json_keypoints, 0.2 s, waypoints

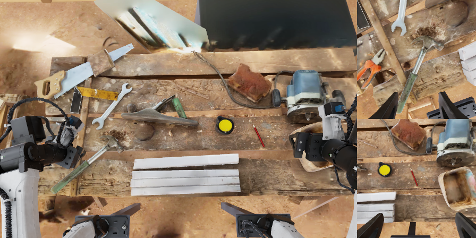R 277 -356 320, 48 1 -88, -1 -100 -1, 94. L 268 359 203, 23 -11 -97, -41 -91 1, 56. Camera 161 16 924, 28 0 -96, -1 -100 0
{"right": {"points": [219.8, -356.5, 425.7, 277.8, -298.8, 321.0, 276.2, -412.7, 319.3]}, "left": {"points": [240.0, 371.7, 319.3, 252.0, 323.8, 203.4, 283.3, 393.2, 203.0]}}

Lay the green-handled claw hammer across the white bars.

{"left": {"points": [255.9, 371.3, 254.8, 248.7, 326.4, 137.6, 300.0, 380.7, 137.5]}}
